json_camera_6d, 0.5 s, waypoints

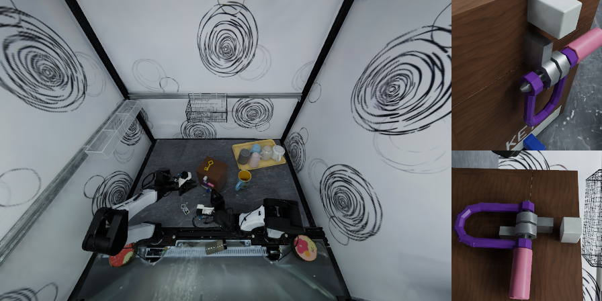R -67 235 763, -38 -64 67, -3 -71 -70, 31. L -187 200 819, 88 3 47, 31 71 -63, 23. Camera 892, 1 -64 -77
{"right": {"position": [-0.067, 0.235, 0.763], "rotation": [-0.926, 0.282, -0.250, -0.028, -0.715, -0.699], "gripper": 0.031}, "left": {"position": [-0.187, 0.200, 0.819], "rotation": [0.351, -0.701, -0.621, 0.307, 0.713, -0.630], "gripper": 0.023}}

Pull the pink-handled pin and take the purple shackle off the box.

{"right": {"position": [-0.067, 0.235, 0.763], "rotation": [-0.927, 0.281, -0.249, -0.028, -0.714, -0.699], "gripper": 0.030}, "left": {"position": [-0.185, 0.197, 0.813], "rotation": [0.337, -0.679, -0.652, 0.297, 0.734, -0.610], "gripper": 0.022}}
